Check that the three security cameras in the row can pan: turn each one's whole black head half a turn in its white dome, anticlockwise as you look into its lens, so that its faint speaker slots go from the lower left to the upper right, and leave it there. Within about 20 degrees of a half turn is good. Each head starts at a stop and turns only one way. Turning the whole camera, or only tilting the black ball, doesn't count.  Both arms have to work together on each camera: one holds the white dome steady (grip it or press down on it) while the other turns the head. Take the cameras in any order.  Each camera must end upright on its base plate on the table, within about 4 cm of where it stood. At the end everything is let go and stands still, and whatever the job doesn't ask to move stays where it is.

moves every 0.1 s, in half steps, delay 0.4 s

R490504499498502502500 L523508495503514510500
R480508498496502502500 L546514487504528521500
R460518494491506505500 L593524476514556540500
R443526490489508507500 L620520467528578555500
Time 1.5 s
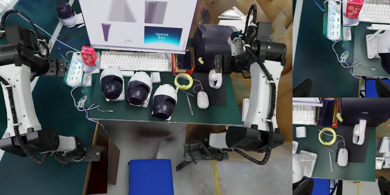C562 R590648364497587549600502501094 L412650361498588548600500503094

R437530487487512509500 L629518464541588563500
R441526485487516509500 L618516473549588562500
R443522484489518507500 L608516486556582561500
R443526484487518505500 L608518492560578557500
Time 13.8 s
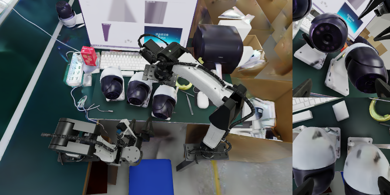C562 R519670363495595530597512477093 L499692326522501598584449481093

R434500529503502510500 L485496541522498647500
R443504526503500508500 L492496535519502631500
R447504522503500506500 L495496530515502616500
R458500517503500506500 L500498518510504588500
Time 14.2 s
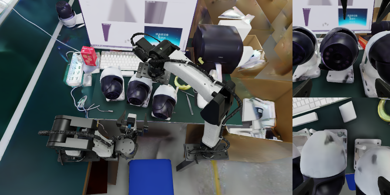C562 R512672367495595530596513476093 L493691333514500599598517487093

R462496514503500506500 L505496513509506563500
R473492509503502506500 L506496505506506539500
R475490507503502506500 L506498501503506523500
R477490505503502506500 L506500499501506512500
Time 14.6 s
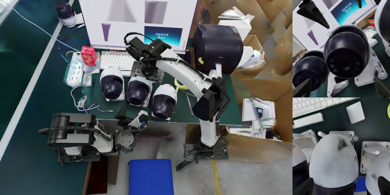C562 R507675370495595529596513477093 L490690339510500599572569493093

R479490506503502506500 L506500497501506506500
R479490506503502506500 L504500496502506504500
R479490506503502506500 L504500498500504504500
R483492504503502506500 L504500498
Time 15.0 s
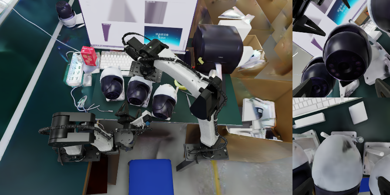C562 R506675370494595529596513477093 L491690340511500599560579493093

R490496503
R494498501
R496498502
hold
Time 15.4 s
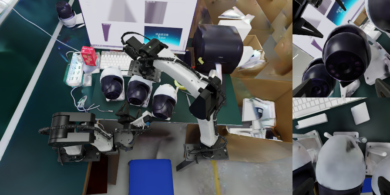C562 R504674371493595530596515477093 L491690340512500599559581493093

hold
hold
hold
hold
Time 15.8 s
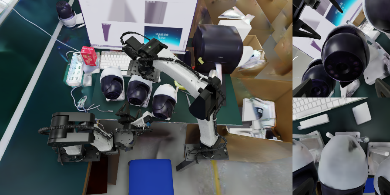C562 R503674371492595531596516476093 L491690340513500599558581492093

hold
hold
R498508500 L503498508502502498500
R496516500 L506496517502506498500
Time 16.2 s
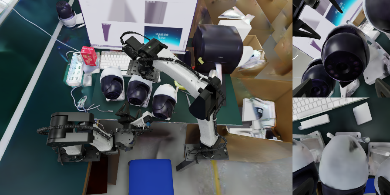C562 R503674371492595531596516476093 L491690340513500599558581492093

R494524499 L507496525502508500500
R496532498 L509498529502508502500
R498534496 L509500525502510502500
R500530496 L510498521502510502500
R502528498 L510498519502510502500
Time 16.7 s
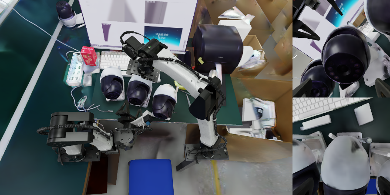C562 R502675372491594532596518476093 L492690342514500599559580491093

R504524500 L508498517502508502500
R504522500 L508498517502508502500
R506520499 L506498515502508502500
R506520499 L506500515502508502500
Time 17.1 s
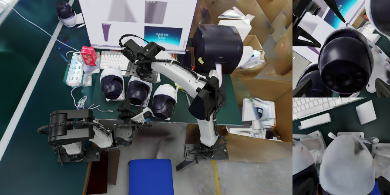C562 R501678372491594532596517477093 L492690346518500598559580489093

R508518499 L507500513502506502500
R508514497496502498492 L505500513502506502500
R510516497496502496492 L505502511
R510516497496502496495 L503502508
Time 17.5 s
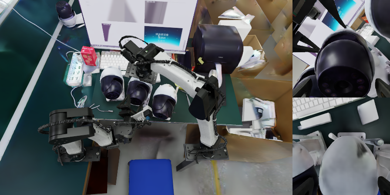C562 R501680372491594532596518477093 L493690348521501598559580487093

R506516497 L502500504
R506516497 L502500504
R506516497 L500502504
R504514496
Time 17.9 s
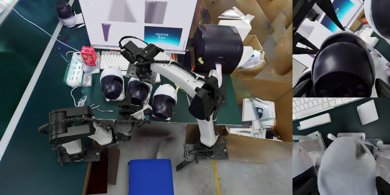C562 R501680372491594532596517477087 L494690349523501597558580486093

R504512496
R502512498
R500506498
R500504498
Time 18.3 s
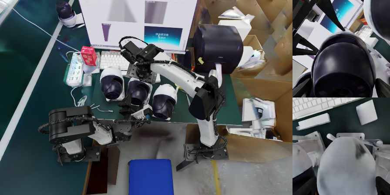C562 R501681372492594532596516476087 L494690350524501597558580485093

R500504498
R500504498
R500504498
R500504498
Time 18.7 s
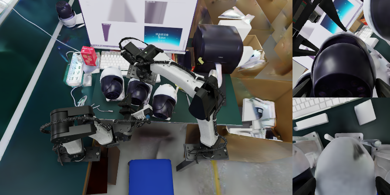C562 R502682372493594532596515475087 L494690350524500597558581486093

R498504498
R498504498
R498504498
R500504498
R500516498 L500500502500500500491
R498526498 L500500502500500500491
R498526498 L500500502497500490482
R496524498 L500500502494500479491
R496524498494498497500 L500500502488500450491
R496524498494498497500 L500500502482500426491
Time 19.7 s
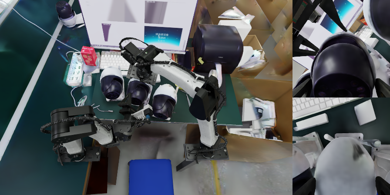C562 R502682372492594533596517476087 L494690350524500597558581486093

R498524498494498497500 L500500502474500392490
R496524498494498497500 L500500500467500367490
R496524498494498497500 L500500500463500347490
R496524496494496497500 L502500500460500338490
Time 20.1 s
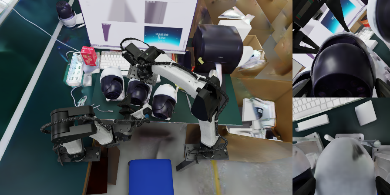C562 R502682372492594534595517475087 L494690350523500597569570483093

R498524498494496497500 L502500500460502334490
R496524496494496497500 L504502500459502332490
R496524496494496497500 L504502500459502330490
R496524496492496497500 L506502499459504328490
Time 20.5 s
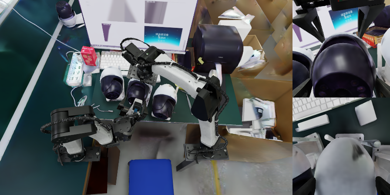C562 R502682372491594534595518475087 L494690350522500598597510478093

R498524496493496495500 L508504499459504330490
R497524494493496495500 L508504499461506331490
R497524494493494495500 L510504499461506331490
R498524496493496495500 L512504497461506331490
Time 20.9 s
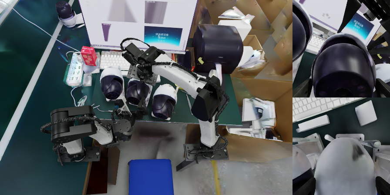C562 R502682372491593535595518474087 L493691350520501598574434485092

R498524496493496495500 L512502499468506357490
R499522494493496495500 L512502499473506384490
R499522494493496495500 L514500500482506424490
R499522494493496495500 L512500501489506454490
